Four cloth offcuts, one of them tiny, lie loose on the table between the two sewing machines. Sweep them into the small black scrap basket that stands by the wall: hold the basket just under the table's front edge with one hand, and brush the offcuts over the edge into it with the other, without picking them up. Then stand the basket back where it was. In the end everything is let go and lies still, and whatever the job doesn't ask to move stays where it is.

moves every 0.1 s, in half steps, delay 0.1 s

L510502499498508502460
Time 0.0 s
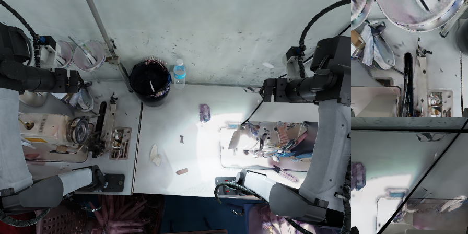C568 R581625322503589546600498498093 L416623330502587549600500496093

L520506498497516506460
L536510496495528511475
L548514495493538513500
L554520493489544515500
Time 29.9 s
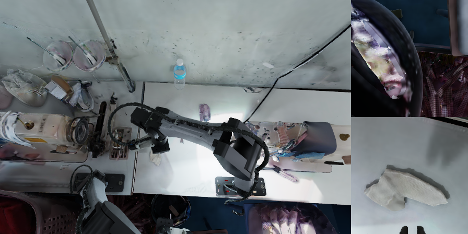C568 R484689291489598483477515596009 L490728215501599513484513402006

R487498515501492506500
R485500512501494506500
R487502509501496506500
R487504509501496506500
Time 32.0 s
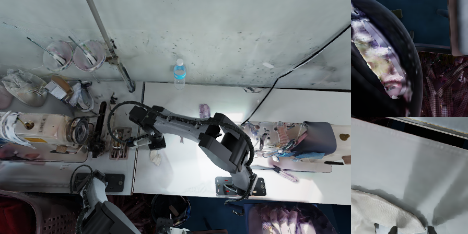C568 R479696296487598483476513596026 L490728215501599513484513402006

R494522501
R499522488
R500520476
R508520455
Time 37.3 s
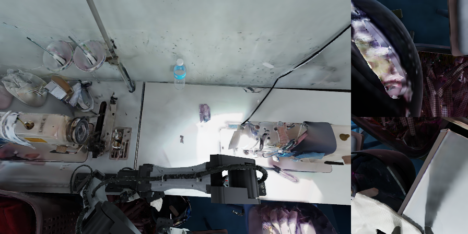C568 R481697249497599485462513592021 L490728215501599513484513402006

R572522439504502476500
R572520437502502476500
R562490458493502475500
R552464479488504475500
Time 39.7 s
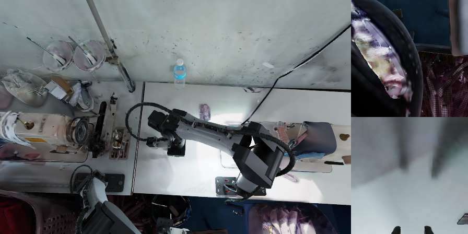C568 R504688290502599483510516598021 L490728215501599513484513402006

R519488568508508499500
R517496555506506497500
R514502541504504496500
R513502533
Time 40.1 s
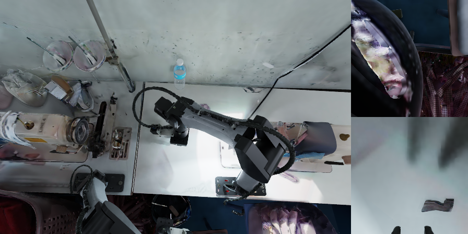C568 R507687299500599485517514598021 L490728215501599513484513402006

R511500529504502498500
R509500527
R507502525506500497500
R505504528
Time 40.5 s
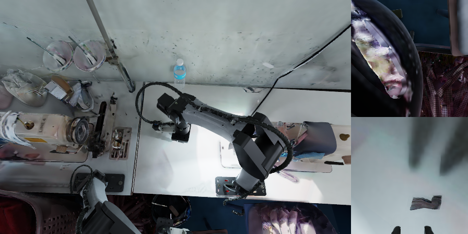C568 R508687302500599485519514597021 L490728215501599513484513402006

R505504528506500499500
R503504528
R500502522
R500504516
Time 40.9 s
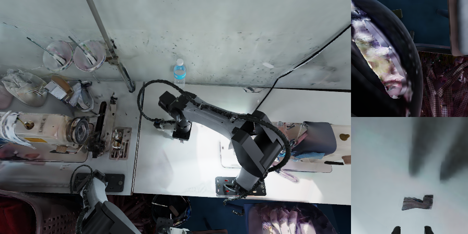C568 R509688304500599486521514597021 L490728215501599513484513402006

R499506512
R499508510
R500500500500500500500
R500500500
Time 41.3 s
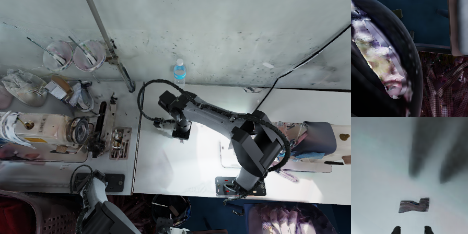C568 R509689305499599487521513597021 L490728215501599513484513402006

hold
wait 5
R505510512500500498488
R510522523502500498488
R511536525502498498494
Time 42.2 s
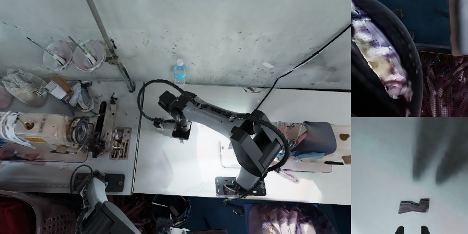C568 R509690305500599485522514597010 L490728215501599513484513402006

R507538525
R504532516506496499500
R503528510506496499500
R505526508506496499500
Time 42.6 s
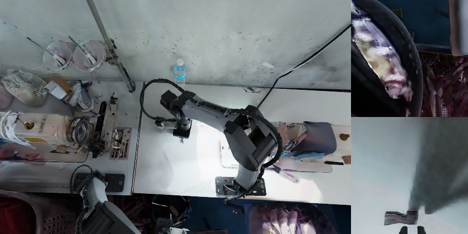C568 R510694307500599486522514596010 L490728215501599513484513402006

R505526506504496500500
R505524506
R505522506
R501520492
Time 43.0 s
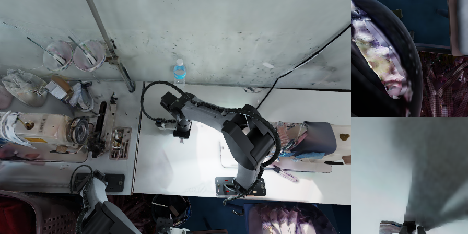C568 R510697307500599486522514597010 L490728215501599513484513402006

R500520478
R495520454
R492520435
R487520409
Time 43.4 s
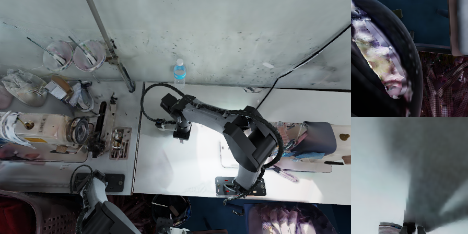C568 R509697304499599489521511597010 L490728215501599513484513402006

R488524399
R496522418496504496500
R498520416495504494500
R497518412495506494500
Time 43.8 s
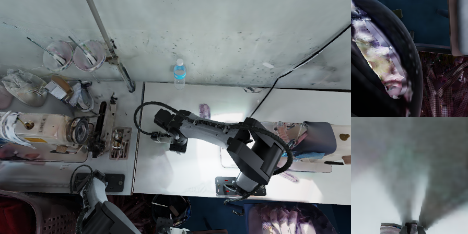C568 R505697293499600490519510598010 L490728215501599513484513402006

R500518420493504495500
R500516416493504495500
R500514414493506495500
R503514425494506497500
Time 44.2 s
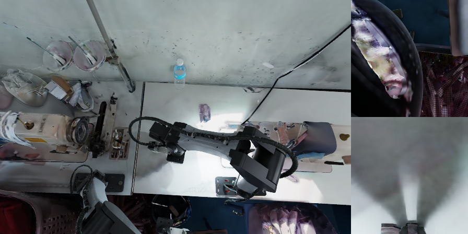C568 R503697282499600491519509598010 L490728215501599513484513402006

R500514420494506497500
R498514416494508497500
R499512432496506496500
R499512424494504497500
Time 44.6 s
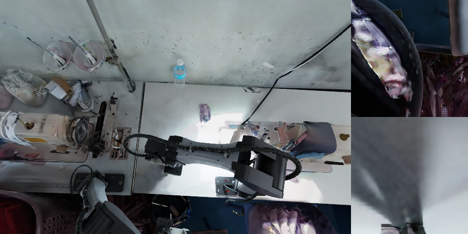C568 R500697270500600490518510598010 L490728215501599513484513402006

R498512422496506498500
R495512408496504498500
R494512402496504498500
R496512414496508498500
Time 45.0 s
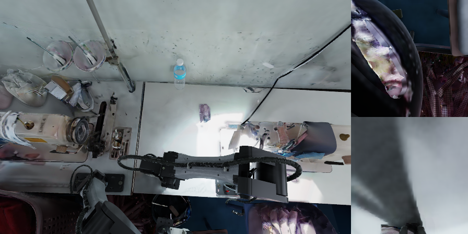C568 R498697258500600490517510598010 L490728215501599513484513402006

R495512424496510498500
R493514430496508498500
R491516433496508498500
R489520431496506498500
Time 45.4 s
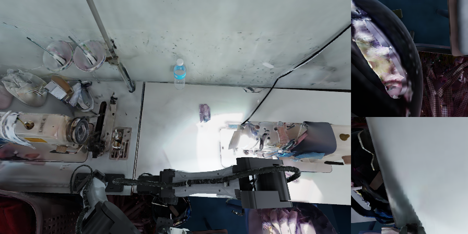C568 R497697248501599490519510598010 L490728215501599513484513402006

R489520431498506498500
R499482466488508501500
R510444501480508502500
R519436548484514506500
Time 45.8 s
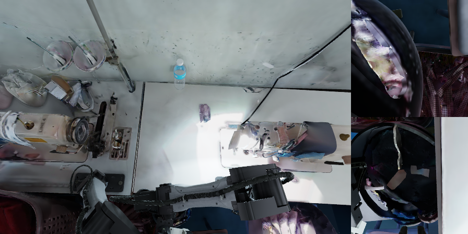C568 R498697241503599486521513597010 L490728215501599513484513402006

R523442570493514509500
R523468554497506506500
R536488555498504502500
R542496560500504500500
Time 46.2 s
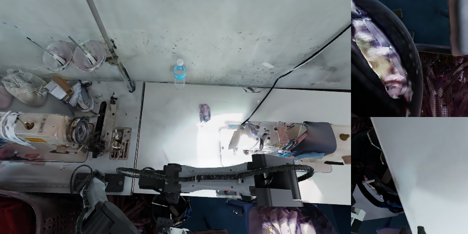C568 R500691251499599483530516594010 L490728215501599513484513402006

R533496549
R530490555502502504500
R530488559503502506500
R525494546
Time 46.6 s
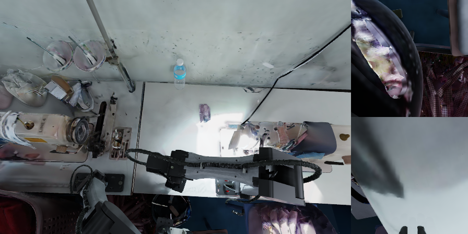C568 R505691261499598482536517592010 L490728215501599513484513402006

R529492553504502504500
R532492557504502504500
R539490571506504503500
R542490580506506501500
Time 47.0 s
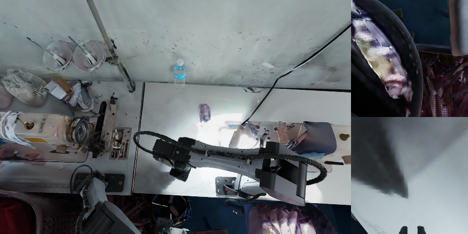C568 R509690271498598482543517589010 L490728215501599513484513402006

R542490576508504501500
R542490576508502501500
R540488580508504501500
R538486585508504501500
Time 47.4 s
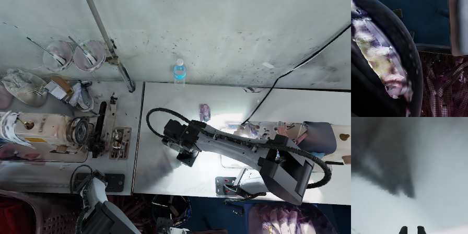C568 R516690283497598483550516585010 L490728215501599513484513402006

R524490560508498501500
R524494560508498499500
R530496563506500497500
R524498558506500499500
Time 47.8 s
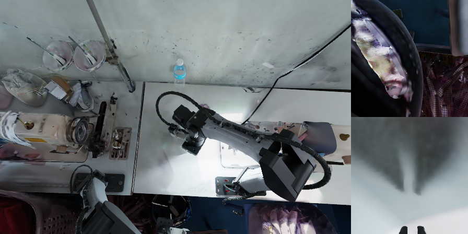C568 R521689292496599484554516583010 L490728215501599513484513402006

R529496568508502499500
R531496569508502499500
R527496566508502499500
R531496573508504499500
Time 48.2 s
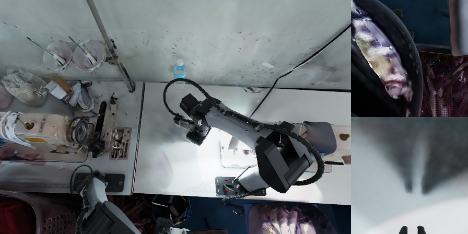C568 R525689303495599486559515579010 L490728215501599513484513402006

R533494573508504497500
R531494573506504497500
R536494579508506497500
R540496578506506495500
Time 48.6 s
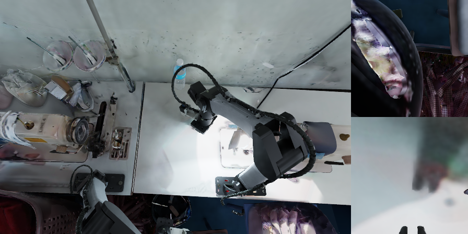C568 R530689314494599488564513576010 L490728215501599513484513402006

R537496571506504495500
R537496569506504495500
R532496561504504496500
R530496555504504496500
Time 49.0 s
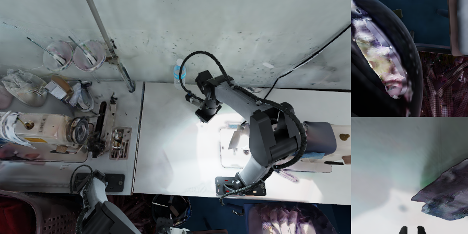C568 R535689325494599489569512572010 L490728215501599513484513402006

R524500542
R521502532504500498500
R519502526
R517502528504500498500
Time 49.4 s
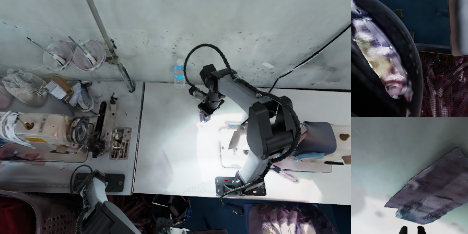C568 R538689331494599490571511570010 L490728215501599513484513402006

R515502529
R512504525
R512502523504500496500
R512498523
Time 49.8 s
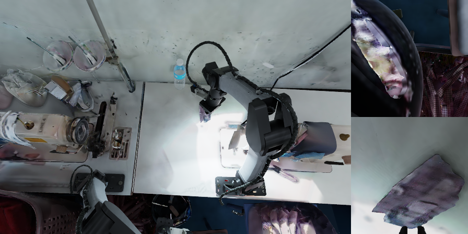C568 R539690334494599490572511569010 L490728215501599513484513402006

R514494525
R512494519
R511496513
R509500505
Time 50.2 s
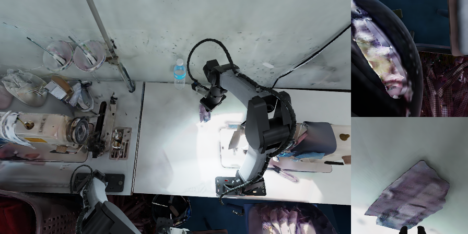C568 R540690336494599491573510568010 L490728215501599513484513402006

R507500505
R507498505
R500500500500500500500
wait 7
R506500520502500500523
R510502539502500498523
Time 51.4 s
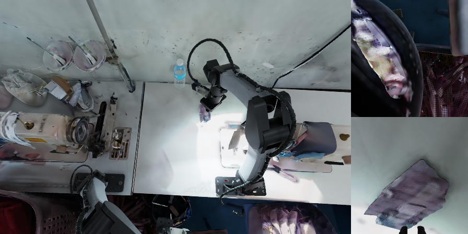C568 R540690336494599491573511568020 L490728215501599513484513402006

R511518549502500498513
R513530547
R511530525
R508524517504496498500
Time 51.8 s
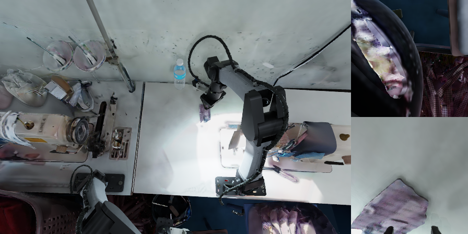C568 R541694342495599489573512567033 L490728215501599513484513402006

R506516516506496499500
R505516514508496499500
R507520509
R509524505
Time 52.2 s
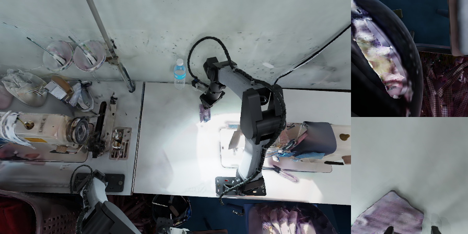C568 R541695343494599491573510568033 L490728215501599513484513402006

R499522494
R488522485
R473520467
R461518452
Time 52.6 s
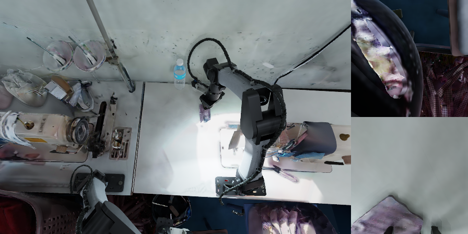C568 R541696343495600494573508568033 L490728215501599513484513402006

R441518433
R428518421492500501500
R441514433492502501500
R443514433492504501500
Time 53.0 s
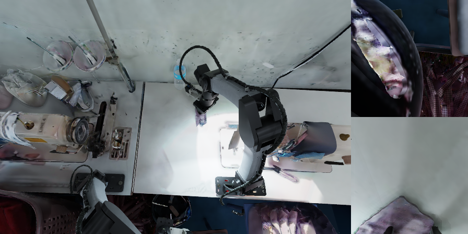C568 R531696335496600494571507570034 L490728215501599513484513402006

R443508433494506501500
R447506433494506503500
R441508429496504502500
R439508432496506502500
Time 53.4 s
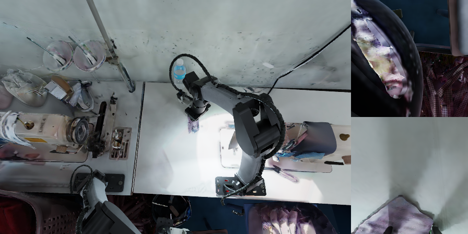C568 R523696327496600493571507570034 L490728215501599513484513402006

R446510439498506502500
R442512437498506502500
R441512435498506502500
R452510444498506502500
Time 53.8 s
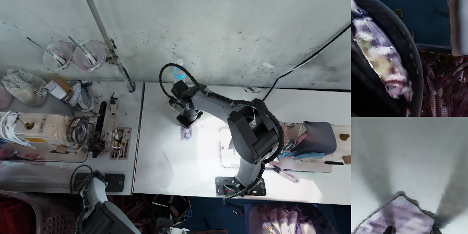C568 R514697319496600493571507570034 L490728215501599513484513402006

R452508444
R454508444496506500500
R452508442
R452508442
